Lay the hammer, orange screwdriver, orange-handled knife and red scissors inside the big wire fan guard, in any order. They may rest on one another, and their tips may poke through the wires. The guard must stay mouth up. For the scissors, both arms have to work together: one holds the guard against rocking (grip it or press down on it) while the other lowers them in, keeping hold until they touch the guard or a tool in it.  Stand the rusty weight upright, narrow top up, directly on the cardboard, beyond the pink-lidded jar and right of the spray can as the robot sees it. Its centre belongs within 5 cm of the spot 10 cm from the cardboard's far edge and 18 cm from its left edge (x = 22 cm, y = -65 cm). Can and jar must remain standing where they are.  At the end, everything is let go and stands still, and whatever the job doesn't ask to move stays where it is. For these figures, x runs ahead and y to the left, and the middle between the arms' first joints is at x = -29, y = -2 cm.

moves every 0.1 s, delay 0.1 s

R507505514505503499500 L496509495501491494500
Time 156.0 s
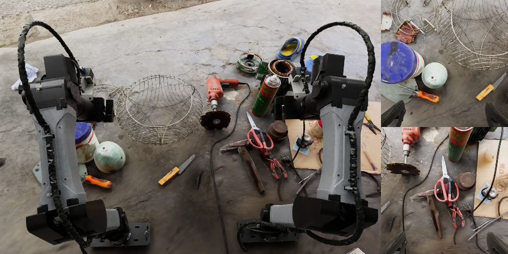C555 R581641357498588548600501503093 L435642352499588548600499504093

R515511527510506498500 L491517489502482488500
R525528540514511497500 L482535475501470481500
R533537548517515497500 L476542467502461477500
R537544551518517497495 L471552461501455476479
R540545553519518497495 L467557461500453477479
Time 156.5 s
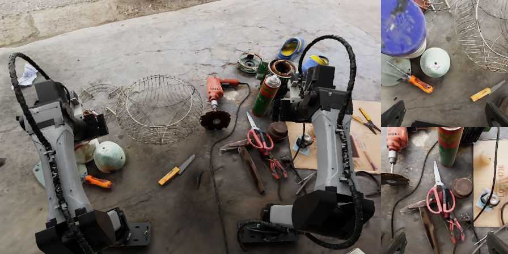C555 R587655366503585553600500494092 L428657341499590543591483538089

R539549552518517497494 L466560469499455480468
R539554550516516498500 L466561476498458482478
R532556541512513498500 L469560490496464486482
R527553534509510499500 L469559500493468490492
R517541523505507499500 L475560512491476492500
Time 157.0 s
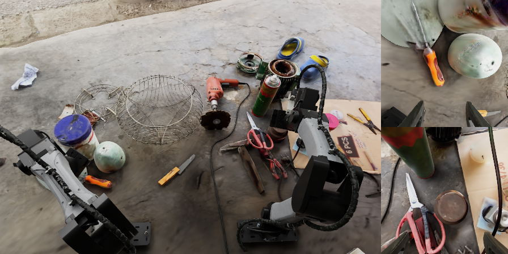C555 R598681378513581557597500477086 L417681326500594533552472581049

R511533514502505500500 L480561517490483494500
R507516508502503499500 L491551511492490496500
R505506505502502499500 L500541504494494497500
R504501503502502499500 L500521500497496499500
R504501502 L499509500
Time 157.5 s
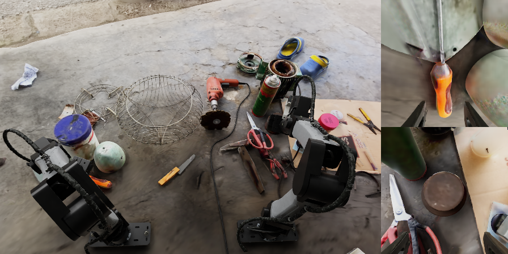C555 R601695383516580558596501473086 L414706329508598520531479593045

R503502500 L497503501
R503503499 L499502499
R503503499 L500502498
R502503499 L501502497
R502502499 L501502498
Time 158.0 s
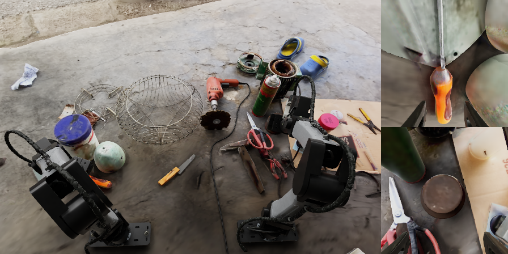C555 R602695383517580558596500472086 L413707330507598520530479593045

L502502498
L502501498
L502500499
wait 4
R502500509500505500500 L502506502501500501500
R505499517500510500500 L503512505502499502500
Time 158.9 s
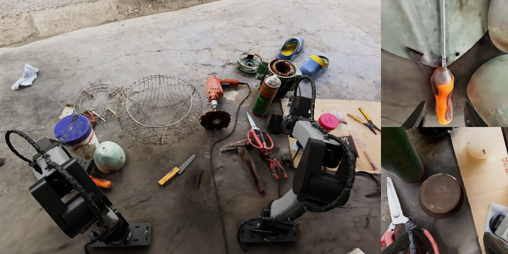C555 R602695383517580558596500471086 L413708329507598519529480593045

R505499527501512500500 L504517505502499502500
R504494534503511499500 L500517507503499502500
R501497534505507499500 L497514507502499502500
R501502532505505499500 L497512506
R501506526504503499500 L497509505
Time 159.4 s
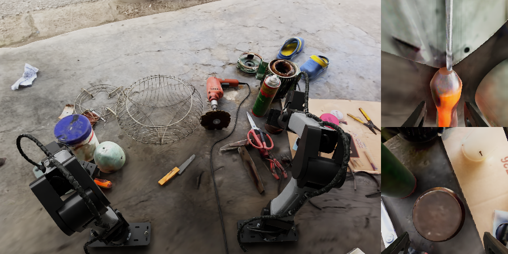C555 R604699391523581554591500460086 L417714329508598518529481594045

R501505523504501499500 L498507503501500501500
R500501519504500499500 L497504503
R500498516504500498500 L496502504
R500496514503500498500 L496501504
R499498511 L496501504
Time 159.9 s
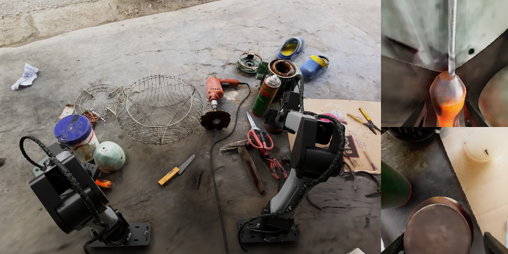C555 R605705395525581554590501457086 L417716329508598517529481594045

R498499509 L496501504
R497499507 L496501504
R496498506 L496501504
R496499505 L496501504
R496499505 L496501504
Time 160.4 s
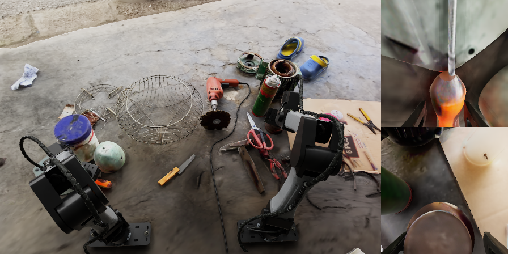C555 R606705396526580555590501457086 L417716329508598517529481594045

R497498504 L496501504
R498498502 L496501504
R500496501 L496501504
R500496501 L496501504
R500497501 L496501504
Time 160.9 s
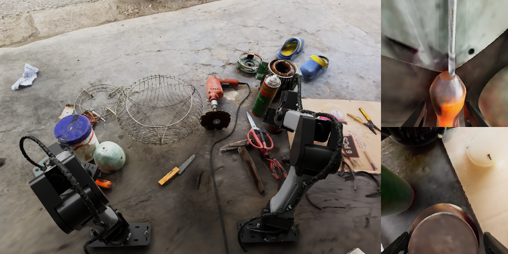C555 R605705397526580554590500457086 L417716329508598517529481594045

R500498501 L496501504502500502494
R500498500 L497501504502500501494
L497501504
L498501504
L497501504
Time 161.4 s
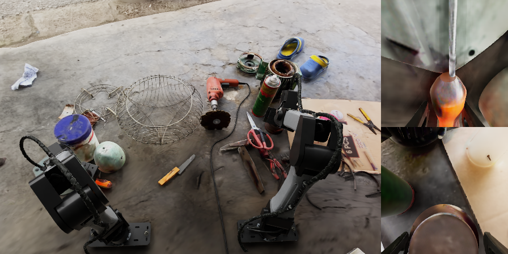C555 R605705397526580554590500457086 L417716329508598517529481594040

L497501503
R500498500500499501460 L497501503501500501460
R500499500500499501460 L497501503501500501460
R500501499500500500460 L498501500500500502472
R499501499500500501460 L497501500500500502472
R500501499500500501460 L497501500500500502472
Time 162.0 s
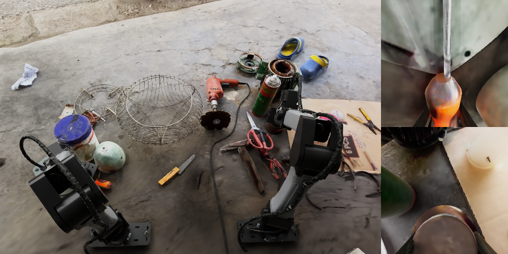C555 R605704398526580555590500457062 L417716330508598519529480594029

R500501499500500501460 L497501500
R502487507504499499490 L503488493497500499490
R503472515509499497490 L509475486494500496490
R505453520511499497490 L510456482495501499490
R506434524514499496490 L510438483498502502490
R505419520510499497490 L511427483502503506490
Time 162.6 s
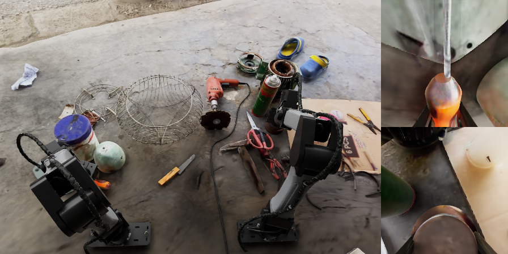C555 R605704397525581553591500458062 L417711328507598516529483594029

R505405518509499497490 L513425481502504508490
R505393515508500498490 L518426482502508510490
R506382516509501497490 L520426485501511512490
R509373526516501495490 L523431496500516513490
R511373533521501493490 L524436503499519513490
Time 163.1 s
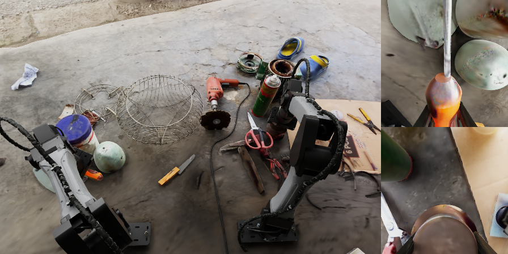C555 R601700387517594530591496459062 L418685327492597524537481591029

R512389537525501492490 L529447517496525510490
R512406534524501492490 L532454527495528508490
R511427529522501493490 L537465542492535506490
R511437526521501493490 L540473551491539506490
R511439528522501493490 L543482558492541504490
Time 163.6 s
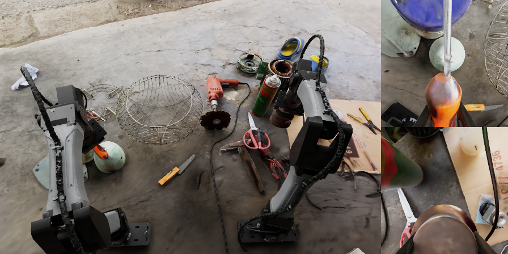C555 R602681390517594529591496460062 L430664343488596527574490567029

R511435531524501492490 L546484560494542502490
R512431535527501491490 L546488561496541502490
R513429537528501491490 L549491562498540500490
R513431536528502491490 L550496561499539501490
R512435533526501492490 L550499560500538501490
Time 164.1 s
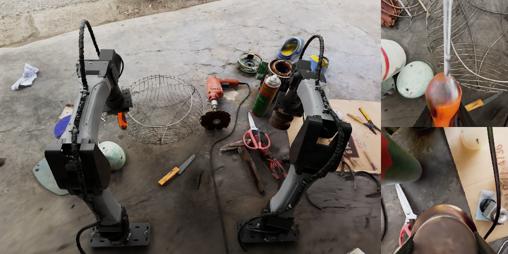C555 R601681389516595526591496460062 L445663371495597524597499526029

R511444528523501492490 L547506555501538503490
R509453521519501493490 L544511550501538503490
R507465516515501495490 L535521537498538506490
R506477514512501496490 L528528529497538508490
R504489514508501498490 L517540514492538511490
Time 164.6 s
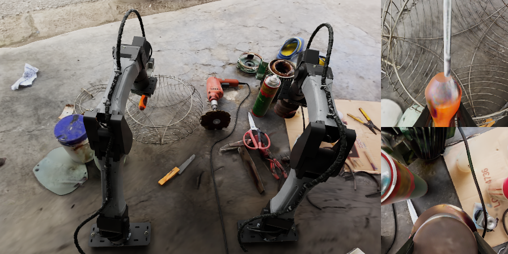C555 R603668394521589541591498459062 L463673401501597526597506476029

R503497514506500499490 L510547506490538512490
R503499513505500499490 L503550498488534511490
R503500511504500499490 L498550493486531510490
R501501510503500500490 L498532492489521507490
R501502507 L500514493493513503490
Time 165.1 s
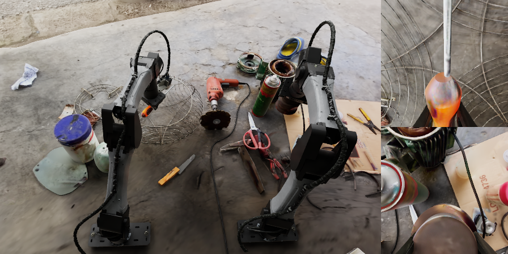C555 R604665396523586546591498458062 L466696403495599511578511439029

R501503506 L502497494497507501490
R501503506 L503488494499505499490
R500503506 L503488494500503499490
R500503506 L503488494
R501503506 L503488494
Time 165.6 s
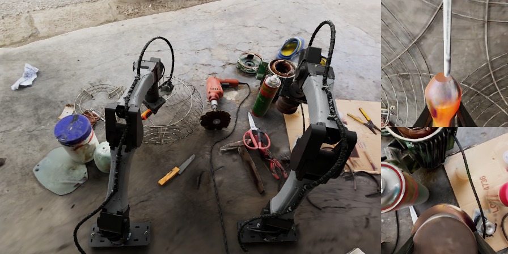C555 R604665396523586546591498458062 L465700403493599508573511432029

R501503505 L503489494
R501502505 L502489495
R500500505 L501490496
R500498505 L500493497
R500497505 L500498498
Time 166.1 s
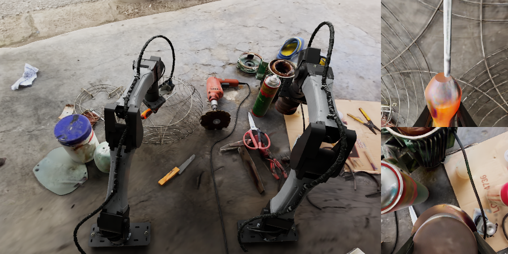C555 R604666396522587545591498458062 L465697402493599509572511431029

R501497504
R501497504 L501503500
R500497504 L501503500
R500497505 L501502500
R500497505 L500502501
R500497504 L500502501
R501497504 L500502501
R501497504 L500502501
R501497504 L500502501
R500497504 L499512499497501501490
R501497504 L498522497494502502490
R501497504 L498522497494502501490
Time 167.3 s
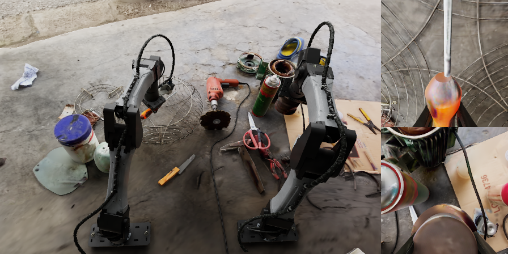C555 R604666396522587545591498458062 L466697402494599508572510431029

R501497504 L499520498495502501490
R501497504 L499514499497501501490
R501497504 L499509500
R501497504 L499509499
R501497504 L499509499
R501497504 L499509499
R501497504 L499508499
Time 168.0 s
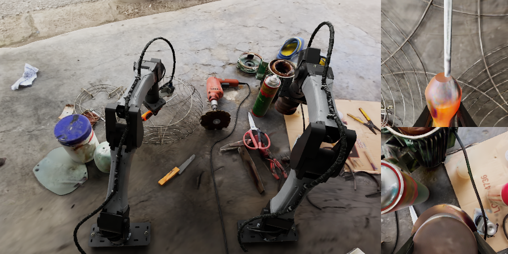C555 R604666396522587545591498458062 L466700401493600505571508430029

R501497504 L499505499
R501497504 L499502499
R501497504
R501497504
R501497504
R501497504
R501497504
R509493501502499499490 L497511500498505502490
R516489498501498499490 L496522500495509503490
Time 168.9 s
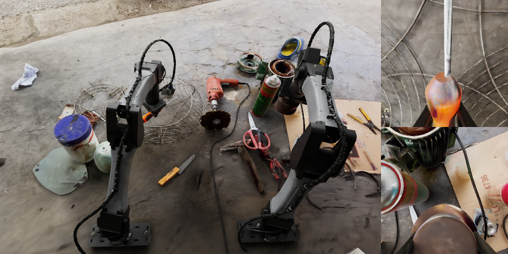C555 R604666396522587545591499458062 L465702401493600503571507429029

R532480497503498498490 L497529501496508503490
R547470497505498495490 L498532503497506502490
R563464502508500493490 L498525501499503502490
R570464508510501491490 L498518501500502501490
R572472522514501490490 L498510501500501501515
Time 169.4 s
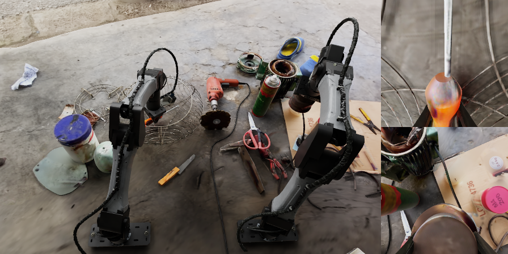C555 R619659394525584548590499456062 L465712399491600497565504424029

R569479533516500489490 L499504500500501501515
R564489544517498489490 L499501498499501501514
R563492553519497489490 L499498498
R560494558520497488490 L498486496
R558492560522497487490 L498474494501500501500
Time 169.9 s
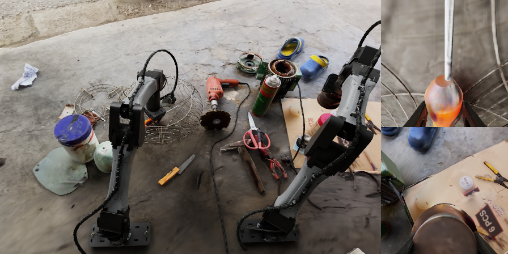C555 R647662400535579551585496447062 L465713399491600498565504424042

R554496558520497488490 L498458492504499500500
R549499555518497489490 L498442493507498500500
R544501549516497490490 L498425491513488499500
R540502543514498490490 L497417487516479498500
R527504527510497495490 L498423486520468496515
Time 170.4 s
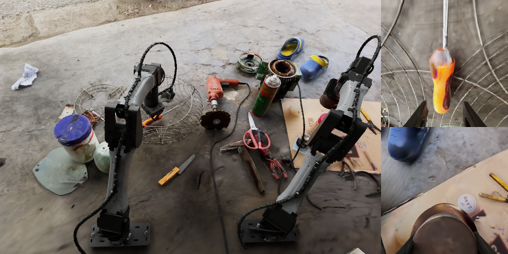C555 R663681414537577553584497446062 L464700397492600502568507427042

R517506516506496499490 L499432487522461494515
R509504508504496501490 L499448486521458493517
R506503507503496501490 L500457489521458491510
R505499509505496499490 L499464488520459490513
R505497512506496498490 L498467488520459489508
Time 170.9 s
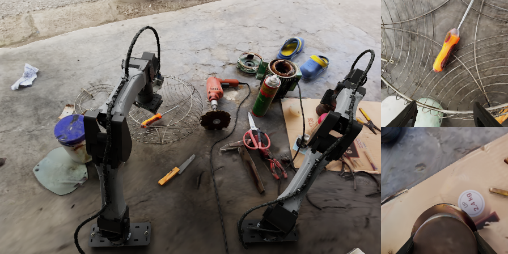C555 R667699415532582547583498445062 L463680388492598518592514464068

R504497513507495498490 L498469487520459487512
R504501513507495498490 L498472487521459486508
R504506513506495498490 L497475487521457483511
R503511511505496499490 L497478487522456481508
R503508509504496499490 L497482488522453477509
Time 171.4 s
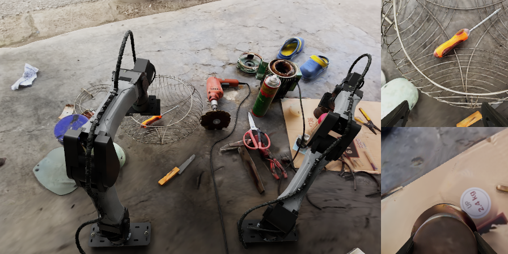C555 R667703415531583546584499445062 L462674378493595531599503513086

R502507509504496499490 L497484488523452474505
R502507509504496499490 L498489488523451470500
R502507509504496499490 L498493488522451466500
R502507509504496499490 L499496491521454464500
R502507509504496499490 L500498494521457462500
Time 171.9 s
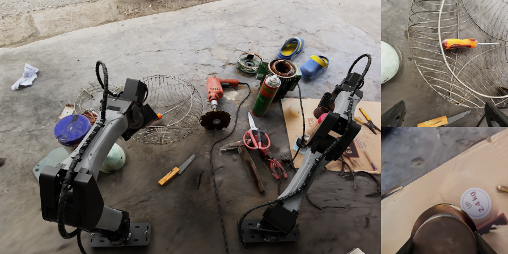C555 R667703415531583546584499445062 L461676366497589545574471561092

R502507509504496499490 L499504502519465467500
R502506508504497499490 L498510507517472473500
R502506508504498499490 L499515514511482482500
R502506508503498498490 L500519517506489489500
R502505508503498498490 L501507518505494493500
